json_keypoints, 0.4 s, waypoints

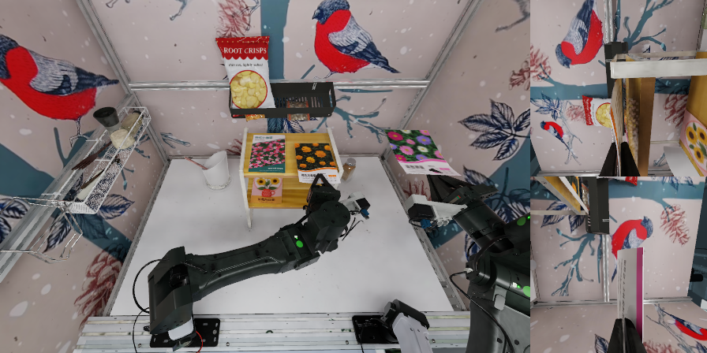R 248 -314 439, 97 25 3, -3 -1 100, 3. L 312 -91 355, 99 -14 -1, 0 3 -100, 3. Camera -52 63 796, 65 0 -76, -1 -100 0
{"right": {"points": [132.1, -344.6, 435.4, 248.4, -314.0, 427.7, 247.8, -314.3, 450.4]}, "left": {"points": [192.9, -73.9, 355.5, 311.7, -90.4, 343.3, 311.7, -91.0, 366.6]}}

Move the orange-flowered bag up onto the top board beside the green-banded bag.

{"right": {"points": [131.7, -345.3, 436.1, 247.8, -313.8, 429.2, 247.2, -313.9, 449.2]}, "left": {"points": [193.9, -71.0, 344.1, 312.7, -87.7, 333.3, 312.7, -88.3, 353.3]}}
